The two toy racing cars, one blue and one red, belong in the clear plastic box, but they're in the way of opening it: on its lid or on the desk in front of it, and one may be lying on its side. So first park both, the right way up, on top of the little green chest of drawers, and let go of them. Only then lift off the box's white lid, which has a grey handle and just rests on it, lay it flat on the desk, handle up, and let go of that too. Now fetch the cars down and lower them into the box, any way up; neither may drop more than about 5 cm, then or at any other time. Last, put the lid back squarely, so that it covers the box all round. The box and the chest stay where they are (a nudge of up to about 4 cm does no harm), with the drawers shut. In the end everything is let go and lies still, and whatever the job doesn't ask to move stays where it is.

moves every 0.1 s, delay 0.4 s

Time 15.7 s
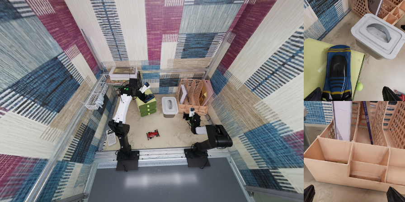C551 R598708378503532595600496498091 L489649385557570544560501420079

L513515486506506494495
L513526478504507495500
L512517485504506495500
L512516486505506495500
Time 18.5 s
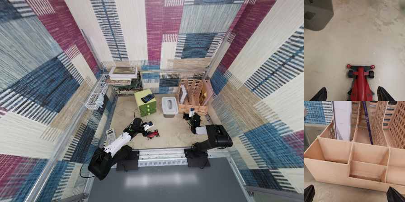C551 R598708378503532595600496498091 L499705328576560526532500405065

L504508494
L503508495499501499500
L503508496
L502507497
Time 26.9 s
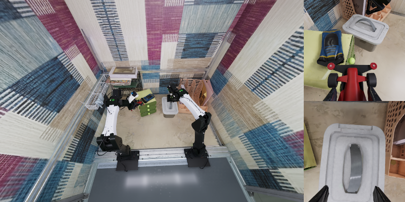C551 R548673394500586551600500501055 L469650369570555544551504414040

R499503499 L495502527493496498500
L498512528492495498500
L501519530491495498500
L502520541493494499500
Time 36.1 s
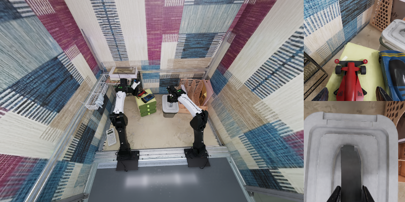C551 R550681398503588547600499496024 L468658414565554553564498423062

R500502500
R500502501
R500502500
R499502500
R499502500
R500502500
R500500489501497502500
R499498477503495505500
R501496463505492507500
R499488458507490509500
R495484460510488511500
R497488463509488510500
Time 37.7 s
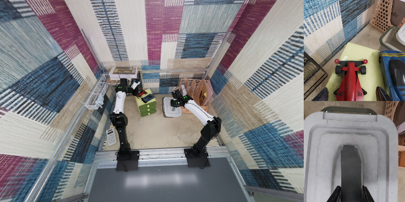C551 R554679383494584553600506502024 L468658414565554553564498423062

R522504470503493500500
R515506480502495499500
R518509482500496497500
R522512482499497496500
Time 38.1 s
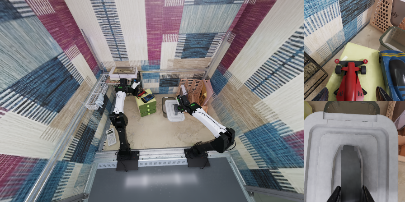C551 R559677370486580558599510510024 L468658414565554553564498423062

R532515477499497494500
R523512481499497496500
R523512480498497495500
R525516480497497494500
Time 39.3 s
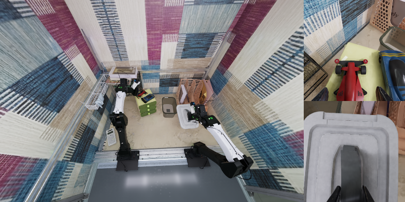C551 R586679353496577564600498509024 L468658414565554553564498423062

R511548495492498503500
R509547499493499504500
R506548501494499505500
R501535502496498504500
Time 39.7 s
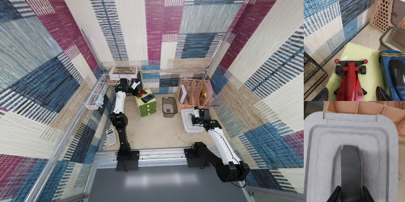C551 R597689347503581558600494503024 L468658414565554553564498423062

R499532502497498504500
R498529503498498504500
R500534501497498504500
R499530499497498504500
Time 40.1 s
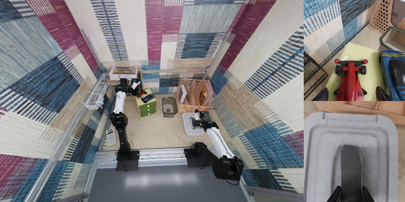C551 R602703345504586551600496500024 L468658414565554553564498423062

R496525500499497503500
R494521501500497503500
R494522500499497503500
R493521498498497503500
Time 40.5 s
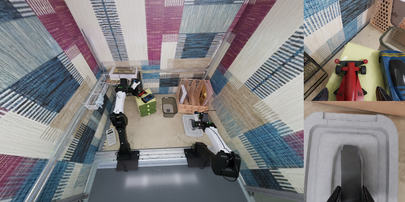C551 R604711346504587549600497498024 L468658414565554553564498423062

R493519498498497503500
R493518497498497503500
R494519497498497503500
R494520496498497503500
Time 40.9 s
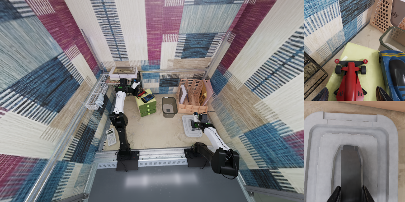C551 R605715346504587549600497498024 L468658414565554553564498423062

R493518495498497503500
R493514495498497503500
R493511496498497503500
R493510496498497503533
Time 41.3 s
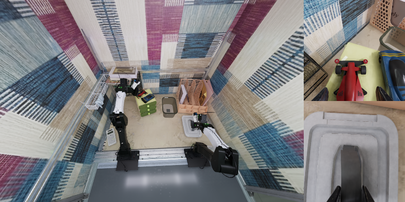C551 R605717347504587550600497498024 L468658414565554553564498423062

R493511495497497504533
R493512494497497504521
R494512493496498503500
R496509494497499502500
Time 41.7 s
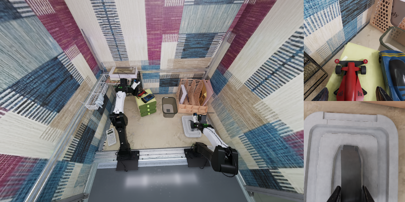C551 R605719347504586550600497498030 L468658414565554553564498423062

R498504497
R499501498
hold
hold
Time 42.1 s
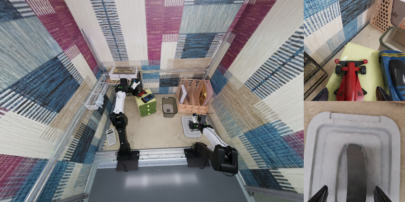C551 R603721346501587549600499500057 L468658414565554553564498423062

hold
hold
R500490499 L505506506
R500479498 L509512512
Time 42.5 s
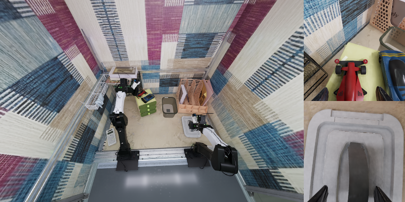C551 R603721346500587549600500501057 L468658414565554553564498423062

R500464495 L512521517499500502500
R501451494 L514530520497501503500
R501458492 L512533520496501503500
R500469486498500500495 L506537518494500504500
R499478483496500501495 L500538511492499505500
R499484487497500501500 L499532508494499504500
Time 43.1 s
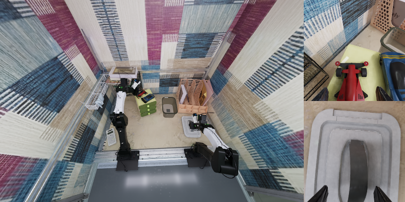C551 R603716345500588548600500500057 L470658415564554554564500423062

R500487494 L500530505495500503500
R500491498 L501527505496501502500
R501492501 L501523505497501502500
R501491502 L501515505499501502495
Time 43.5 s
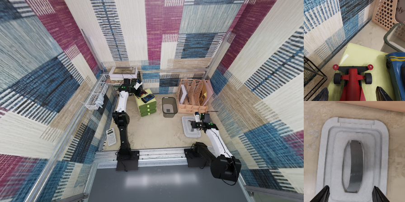C551 R603707342500588548600500500053 L472664418563558552564500423062

R501490503 L502514505499501501495
R501491503 L502514505499501501492
R500494503 L502514505499501501492
R500497501 L502512505498501501492
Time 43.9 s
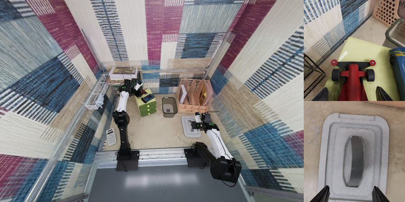C551 R603706340499589547600501500053 L472668418562560551564499423061

L501512504498500500492
L500510503498500500492
L499505501499500500492
L500501501500500500492
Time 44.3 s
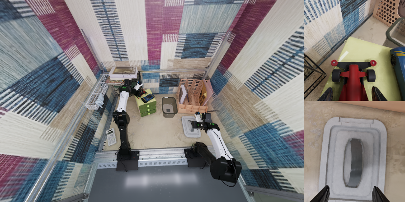C551 R603704341500588548600500500053 L472668418562560551564500423050

L499501501500500500492
L500501501500500500495
L500501501500500500495
L498490499502500497506
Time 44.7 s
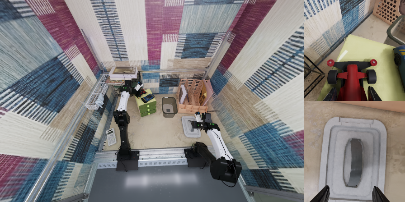C551 R603704341500588548600500500053 L472671419562561550564499423040

L496478498504500495500
L498479498504500495500
L494476492506500492500
L489474488508500489500
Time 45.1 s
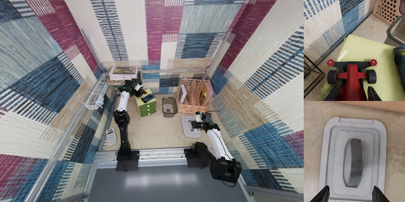C551 R603704341500588548600500500053 L472671419562561550564499423040

L485471484509500489500
L484470485509499490500
L488469488509500491500
L495470490508501493500
L497469490508501493500
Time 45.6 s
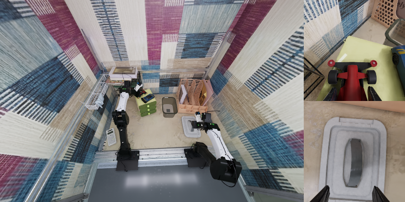C551 R603704341500588548600500500053 L471670418565556551563498422040

L497469489508501493500
L495468487508501493500
L493468487508501493500
L494467487508501494500
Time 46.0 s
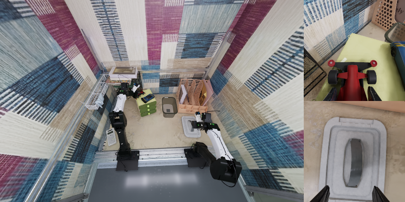C551 R603704341500588548600500500053 L467670416567551554564497423040

L497468489508501495500
L500468490508502496500
L502468490507502496500
L502468490507502497500
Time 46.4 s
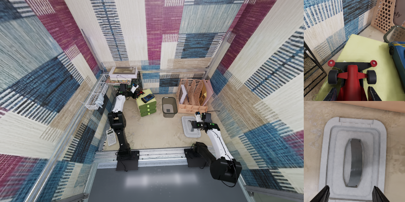C551 R603704341500588548600500500053 L465669415569547555564496424040

L501469490506501497500
L501471491506501497500
L500479494504501498500
L500492498
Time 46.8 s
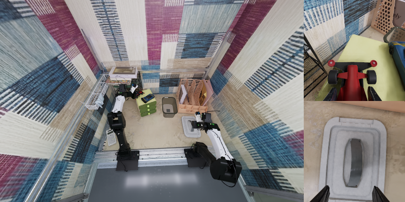C551 R603704341500588548600500500053 L464669415570545556564496423040

L500503501
L499507502
L499507502
L499506502
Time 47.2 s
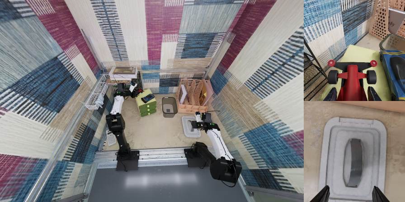C551 R603704341500588548600500500053 L465660412571540558563499422040

L499506502
L499506502
L499506502
L499505502
L500504502
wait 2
L500498501
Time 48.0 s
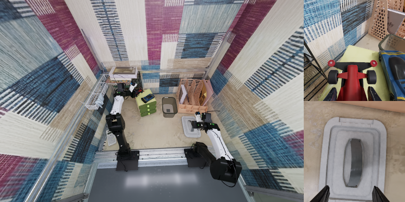C551 R603704341500588548600500500053 L465660412572540557563499422040

hold
hold
hold
hold
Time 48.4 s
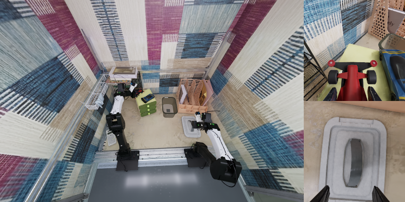C551 R603704341500588548600500500053 L465661412572540557563498422040

L506491495499498500500
L512482489499496500500
L524466480497493500500
L535450470497491500500
L541446465497490499500
L539449468498489499500
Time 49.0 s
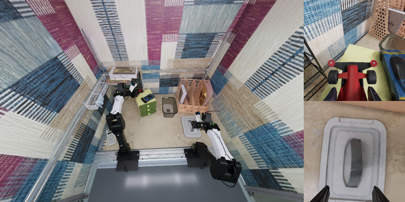C551 R603704341500588548600500500053 L465661413571541558564497423040

L532459474496487499500
L518476484496489499500
L520486488495488499500
L526491488495487499500
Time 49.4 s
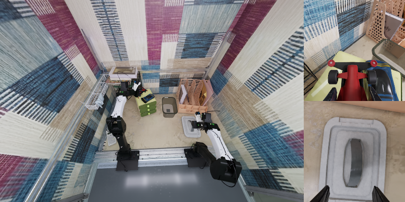C551 R603704341500588548600500500053 L476651406568544559568494427040

L534488486496486499500
L527486486498489499500
L523490490499488499500
L521495495499487499500
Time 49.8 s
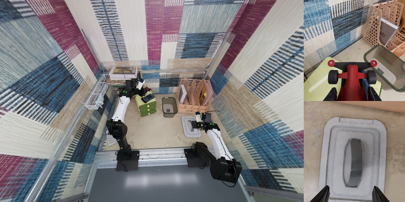C551 R603704341500588548600500500053 L486646402563547562574490433040

L526500497499485499500
L522499498501489499500
L524506502501489498500
L523515508500488498500
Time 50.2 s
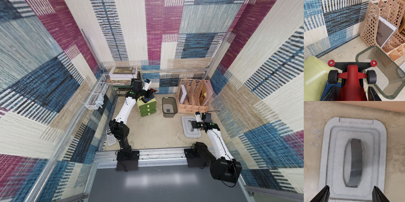C551 R603704341500588548600500500053 L499648399558551563578487439040

L526524512499487499500
L521521511499490499500
L524524510499491499500
L523524511500490499500
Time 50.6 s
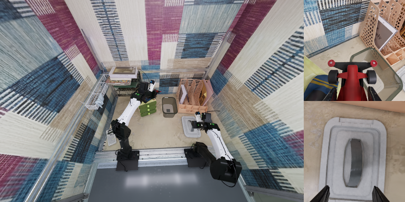C551 R603704341500588548600500500053 L508649396553553566582485445040

L528525512500489498500
L522521510500491499500
L524522509500491499500
L525518511501490498500
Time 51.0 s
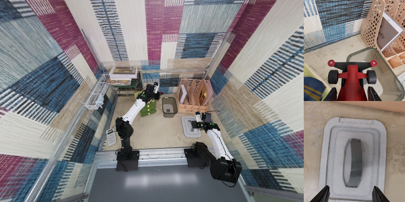C551 R603704341500588548600500500053 L516656398548556568586484452040

L529516513502489497500
L524508510503491497500
L524509510502491497500
L524509511502490497500
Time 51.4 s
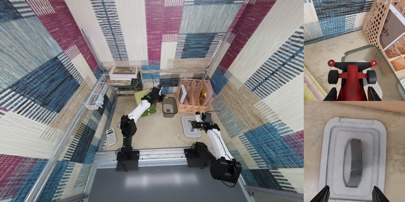C551 R603704341500588548600500500053 L524667399543560568589483458040

L529513513502489497500
L523513508501491498500
L522517505500491499500
L518514505500491499500
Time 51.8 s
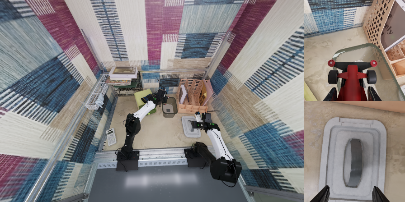C551 R603704341500588548600500500053 L533675401539561568591482464040

L517511507501491499500
L515511505500492499500
L512512503500493500500
L507508502500494501500
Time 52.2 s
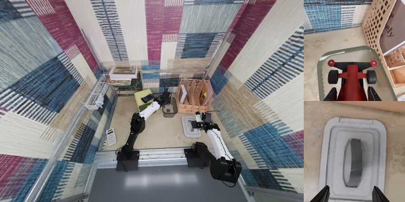C551 R603704341500588548600500500053 L542681404536562570593480469040

L504506501500494501500
L504504501501495501500
L505505501501495501500
L506507501501496501500
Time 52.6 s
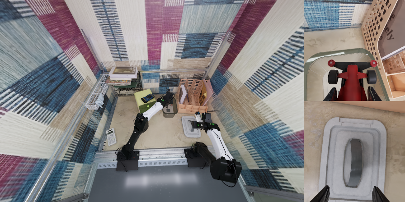C551 R603704341500588548600500500053 L548685405534562571594479474040

L507508501500496501500
L506508500500496501500
L504505500500496501500
L501504499501497502500
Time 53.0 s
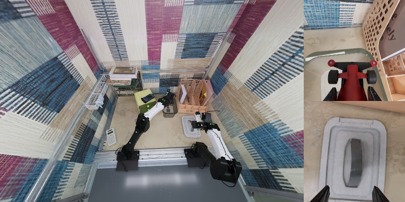C551 R603704341500588548600500500053 L549686406532562572595478477040

L500501499501497502500
L499501500502497501500
L499500500502497501500
L500501500502497501500
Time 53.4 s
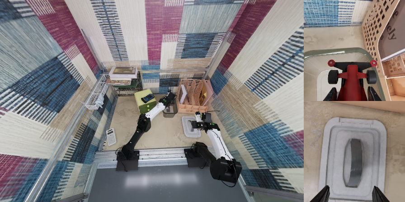C551 R603704341500588548600500500053 L551688406531563571595478478040

hold
hold
hold
hold
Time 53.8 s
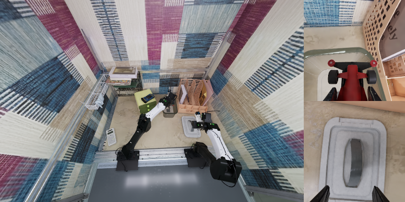C551 R603704341500588548600500500053 L551688406530563572595479479040

hold
hold
hold
hold
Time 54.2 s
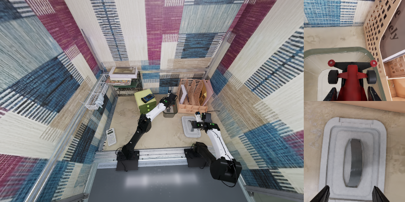C551 R603704341500588548600500500053 L551689406528562573596480480040

hold
L499512501498500501500
L499525502497500502500
L500538503496500503500
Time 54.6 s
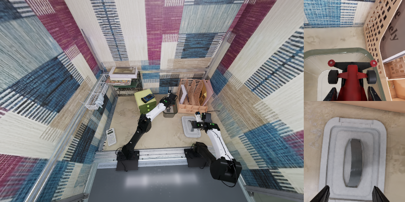C551 R603704341500588548600500500053 L551689406528562573596479480040

L501548503495500504500
L502539503496500503500
L501541503495500503500
L501542504495500503500
L501533503496500502500
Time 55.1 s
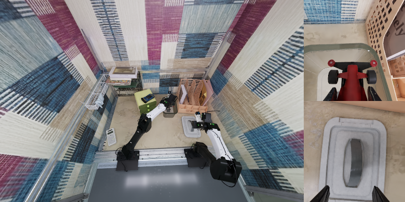C551 R603704341500588548600500500053 L551695406527564572596481481040

L501535504496500502500
L500532504496500502500
L500529505497500501500
L500522505
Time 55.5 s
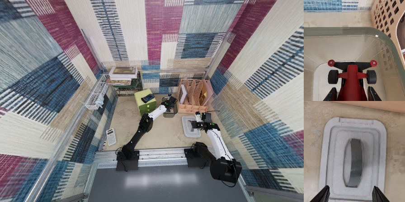C551 R603704341500588548600500500053 L552707406524568569597484482040

L500516506498500500500
L500512506
L501512505
L500512504498500500500
